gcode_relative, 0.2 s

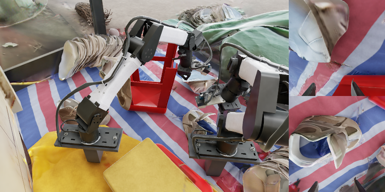R 155 -225 199, 29 14 -95, 91 28 32, 46. L 439 -135 149, 29 -19 -94, -89 31 -34, 45. Camera -415 0 734, 75 7 -66, 10 -100 0

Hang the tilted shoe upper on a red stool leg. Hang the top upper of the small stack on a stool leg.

T1 G91 G1 X0.0 Y0.0 Z0.0 A0.0 B0.0 C0.0 S45.0
T2 G91 G1 X1.8 Y-2.2 Z-5.6 A0.0 B0.0 C0.0 S44.8
